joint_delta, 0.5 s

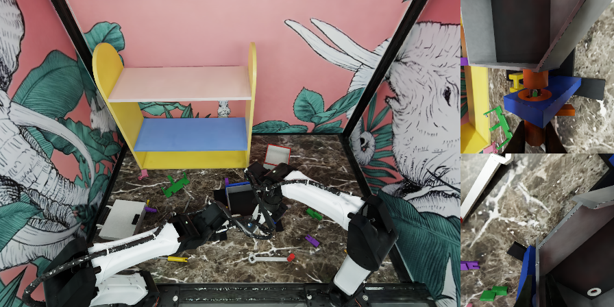R joints 42 99 79 -69 0 -93, 237 -93 113, 1 0 -100, 70 71 1, 12. L joints -55 72 42 -27 -25 39, 230 94 108, 60 -16 -78, -80 -11 -59, 19. Camera -112 36 878, 64 0 -77, -1 -100 0

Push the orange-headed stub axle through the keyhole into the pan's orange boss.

R486497562410505533499 L502499498504499502513
